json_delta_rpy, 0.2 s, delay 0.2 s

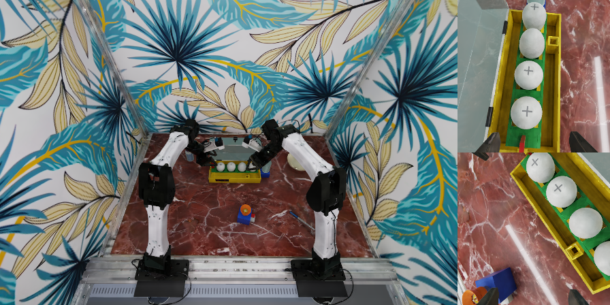R 385 -56 173, -5 54 -84, 73 -56 -41, 58. L 438 113 149, 3 -66 -75, -100 -8 3, 58. Camera -106 55 889, 62 -1 -78, 0 -100 1

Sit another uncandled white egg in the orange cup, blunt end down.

{"right": {"position": {"x": 11.8, "y": 1.3, "z": -13.0}, "rotation": {"roll": 0.1, "pitch": -5.3, "yaw": 6.0}}, "left": {"grip": 0.63}}
